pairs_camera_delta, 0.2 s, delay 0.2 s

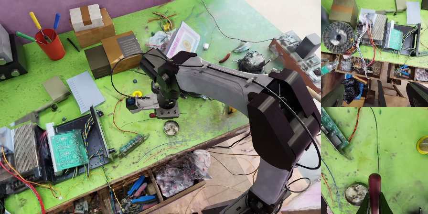R 2 22 713, -17 46 87, -13 -89 44, 15. L -294 182 341, -29 1 96, 84 -48 25, 92. Camera 701, 0 -45 -89

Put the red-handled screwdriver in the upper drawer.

R: position x=-18 y=+84 z=-85 rotation rx=+0.7 ry=-2.1 rz=-1.3 grip=-15 | L: position x=+0 y=+0 z=+0
